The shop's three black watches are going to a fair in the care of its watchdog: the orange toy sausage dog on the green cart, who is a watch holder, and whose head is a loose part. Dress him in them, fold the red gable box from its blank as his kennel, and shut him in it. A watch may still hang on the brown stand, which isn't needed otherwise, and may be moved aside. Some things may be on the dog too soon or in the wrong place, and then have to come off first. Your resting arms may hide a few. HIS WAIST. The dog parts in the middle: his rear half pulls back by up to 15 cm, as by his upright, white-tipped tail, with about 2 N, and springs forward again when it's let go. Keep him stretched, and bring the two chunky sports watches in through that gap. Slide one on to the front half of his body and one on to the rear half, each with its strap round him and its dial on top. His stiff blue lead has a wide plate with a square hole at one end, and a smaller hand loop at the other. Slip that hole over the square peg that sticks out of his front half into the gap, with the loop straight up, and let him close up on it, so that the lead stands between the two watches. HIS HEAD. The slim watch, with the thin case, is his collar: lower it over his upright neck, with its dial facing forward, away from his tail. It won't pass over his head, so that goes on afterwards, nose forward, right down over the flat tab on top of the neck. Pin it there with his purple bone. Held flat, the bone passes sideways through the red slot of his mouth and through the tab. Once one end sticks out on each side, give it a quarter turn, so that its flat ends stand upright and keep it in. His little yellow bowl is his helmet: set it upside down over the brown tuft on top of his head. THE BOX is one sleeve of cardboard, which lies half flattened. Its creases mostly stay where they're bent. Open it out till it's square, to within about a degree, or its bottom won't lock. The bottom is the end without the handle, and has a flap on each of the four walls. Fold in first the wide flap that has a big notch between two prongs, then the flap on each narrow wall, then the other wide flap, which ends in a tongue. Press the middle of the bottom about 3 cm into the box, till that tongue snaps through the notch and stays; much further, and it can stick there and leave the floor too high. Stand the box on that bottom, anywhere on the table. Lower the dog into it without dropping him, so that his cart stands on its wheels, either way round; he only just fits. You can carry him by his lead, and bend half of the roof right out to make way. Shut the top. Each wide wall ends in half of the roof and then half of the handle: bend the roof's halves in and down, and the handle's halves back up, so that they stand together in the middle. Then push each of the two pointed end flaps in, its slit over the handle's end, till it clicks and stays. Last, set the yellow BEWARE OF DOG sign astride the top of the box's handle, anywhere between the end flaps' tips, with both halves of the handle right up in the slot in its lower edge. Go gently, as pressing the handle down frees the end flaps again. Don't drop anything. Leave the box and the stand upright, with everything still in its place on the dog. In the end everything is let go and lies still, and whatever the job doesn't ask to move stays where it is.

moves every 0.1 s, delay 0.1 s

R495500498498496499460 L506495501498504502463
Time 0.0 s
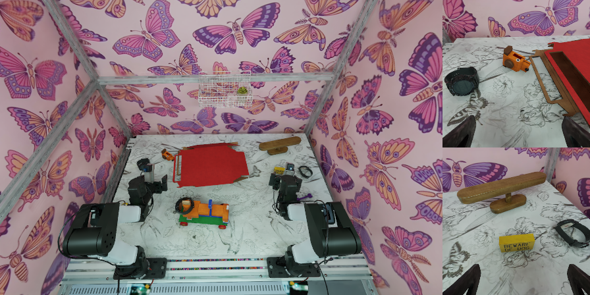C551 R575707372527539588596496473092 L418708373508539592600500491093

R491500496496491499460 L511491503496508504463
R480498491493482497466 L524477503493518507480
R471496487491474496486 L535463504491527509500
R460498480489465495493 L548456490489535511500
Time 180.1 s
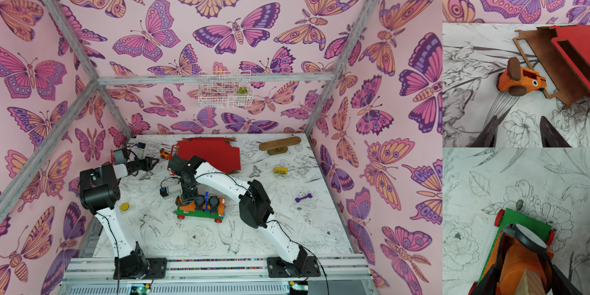C551 R457704338472596493470498595069 L406718404553551567585471455043

R502499500
R502499500
hold
R503490501 L503504504
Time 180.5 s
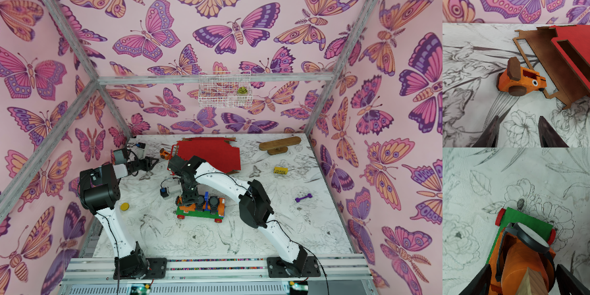C551 R457704338472596493470499595069 L406718404553551567585471455043

R505480502 L506508508
R509466503500500501500 L509512512
R510455505500499503500 L509514515
R514456512491496510500 L510510516
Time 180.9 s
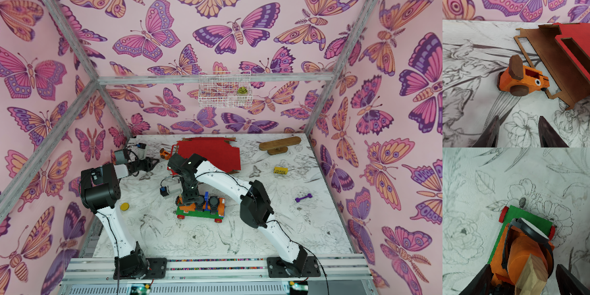C551 R458697338471596493469498595069 L407721406553552567584470456043

R518460518483492517500 L509506516
R515481525477490525500 L506504516
R510501526474488530500 L505504516
R504512524476487535500 L506506515
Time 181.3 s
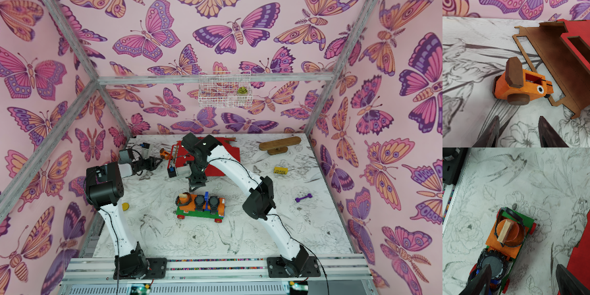C551 R465686349452585478466505594069 L410723409554552567584470455043

R497511524481487541500 L507506514
R496514519487490541500 L505504511
R495517516492493540500 L503502509
R495515509497495532500 L501500507
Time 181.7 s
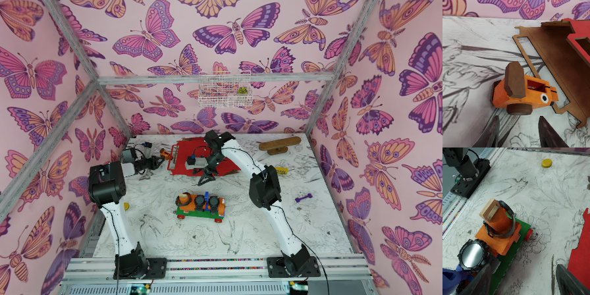C551 R469697357430558459458513590069 L411725411554552567584470456043

R493503507502496527500 L500500507
R490489506505497521500 L500501506
R491484504505498515500 L501501506
R493484502504499509500 L501501506
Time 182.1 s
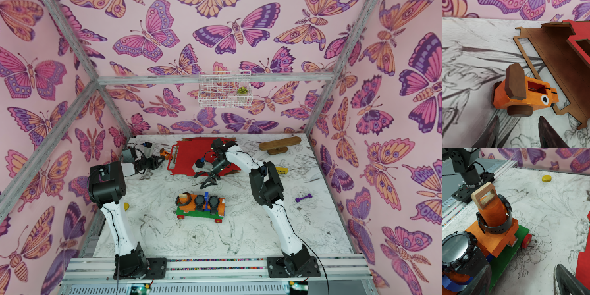C551 R468701358422545457454505589069 L411725411553552567584470456043

R496485501503499506500 L501501505
R497485501502499505500 L501501505
R498485500501500504500 L501501505
R498485500501500504500 L501501505
